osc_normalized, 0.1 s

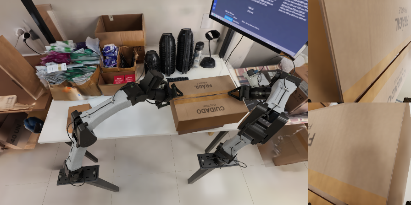R 266 -478 249, 54 57 -62, 29 -82 -50, 92. L 257 -161 264, 13 -79 -60, -6 -61 79, 92. Camera -179 -32 907, 55 -3 -83, -10 -99 -3

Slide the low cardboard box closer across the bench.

[0.004, -0.060, 0.024, -0.021, -0.017, -0.040, -1.00, 0.010, 0.096, -0.015, 0.050, -0.009, -0.044, -1.00]
